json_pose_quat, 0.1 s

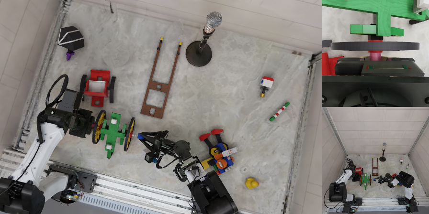R 239 58 80, 13 97 -19, -82 0 -58, 21. L 234 265 89, 2 -26 -97, -100 -1 -2, 20. Camera 236 -15 1139, 13 3 -99, 24 -97 0
{"right": {"position": [0.239, 0.058, 0.080], "rotation": [0.585, -0.662, 0.397, 0.249], "gripper": 0.021}, "left": {"position": [0.234, 0.265, 0.089], "rotation": [0.087, 0.703, -0.698, 0.099], "gripper": 0.020}}

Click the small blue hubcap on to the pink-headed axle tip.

{"right": {"position": [0.237, 0.063, 0.076], "rotation": [0.581, -0.658, 0.404, 0.257], "gripper": 0.010}, "left": {"gripper": 0.006}}
